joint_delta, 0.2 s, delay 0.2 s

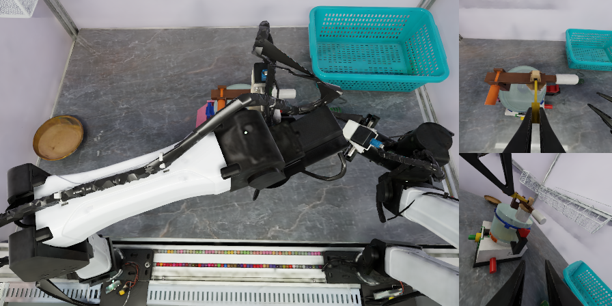R joints -6 74 15 56 -62 -33, 293 -188 182, 56 83 -1, 71 -48 52, 29. L joints -69 105 103 -64 -48 -60, 265 -42 242, 78 1 -63, 2 -100 1, 12. Camera 5 -2 693, 38 3 -92, 1 -100 -3

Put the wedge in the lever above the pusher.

R500500500500500500499 L508503503503502506495
